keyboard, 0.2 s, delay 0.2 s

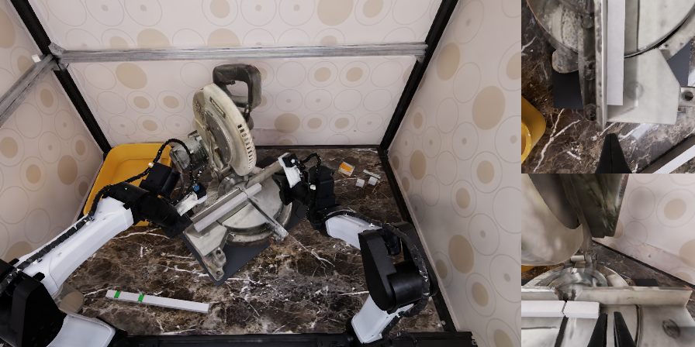R 43 695 569, -63 25 73, 76 1 65, 6. L -223 721 422, 21 93 29, 66 8 -75, 0. Camera 882, -1 77 64, 100 1 0

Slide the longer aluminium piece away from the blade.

R> d1 f11 s1 k1 x6 L> a8 s7 k1 z44
